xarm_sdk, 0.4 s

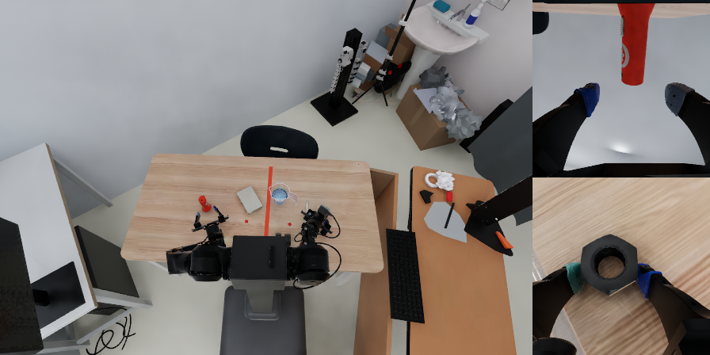R 307 -267 19, 59 -43 -69, -61 -80 -2, 51. L 300 264 102, 91 39 -16, -39 92 -1, 69. Camera -163 -38 1292, 47 3 -88, 2 -100 -2
right.set_servo_cartesian([307.3, -267.2, 19.0, -178.1, -46.6, -38.6])
right.set_gripper_position(459)
left.set_servo_cartesian([300.5, 264.5, 102.1, -177.4, 80.7, -154.3])
left.set_gripper_position(623)

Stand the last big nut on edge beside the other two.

right.set_servo_cartesian([291.7, -250.7, 45.8, -167.2, -37.0, -48.8])
right.set_gripper_position(92)
left.set_gripper_position(631)
